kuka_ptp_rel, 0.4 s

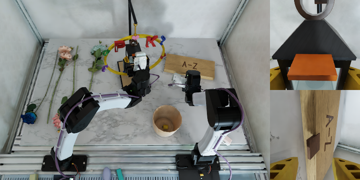R joints 5 102 39 32 13 -81, 443 -322 53, 84 -19 -52, 50 -12 86, 42. L joints -52 119 78 45 -66 6, 432 -14 236, 97 22 2, 22 -97 -4, 61. Camera -158 -9 950, 50 -1 -87, -1 -100 1

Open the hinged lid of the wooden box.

R: GRIP(42.8)
L: PTP_REL {A1 -0.10, A2 0.31, A3 0.18, A4 0.57, A5 -0.35, A6 0.52}
L: GRIP(20.8)
